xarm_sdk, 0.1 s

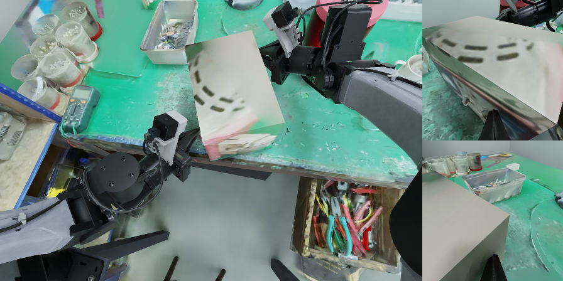R 571 -48 115, 37 87 -33, 92 -40 -2, 0. L 337 53 120, 85 -44 -30, -46 -89 0, 0. Camera 193 -56 517, 32 17 -93, 21 -97 -10
right.set_servo_cartesian([570.8, -48.3, 114.5, -176.4, -70.7, 63.1])
right.set_gripper_position(0)
left.set_servo_cartesian([336.7, 53.5, 120.1, -179.2, -72.4, -28.2])
left.set_gripper_position(0)

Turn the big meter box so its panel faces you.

right.set_servo_cartesian([551.0, -20.9, 112.5, -170.2, -70.9, 62.6])
left.set_servo_cartesian([335.8, 29.5, 142.1, -190.7, -77.0, -17.5])
